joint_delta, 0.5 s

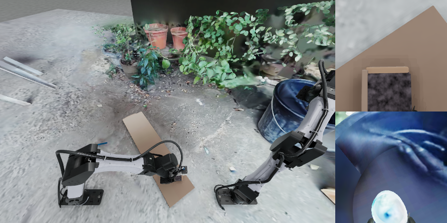R joints -43 113 133 -55 0 0, 386 -762 381, 61 -57 -55, -68 -73 0, 27. L joints -77 115 77 -21 7 12, 91 -76 46, 0 -52 -86, -100 0 -1, 38. Camera -125 -29 823, 67 -1 -74, 0 -100 2

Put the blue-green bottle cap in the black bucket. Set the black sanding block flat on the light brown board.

R490513512505502500489 L507504494504506502490
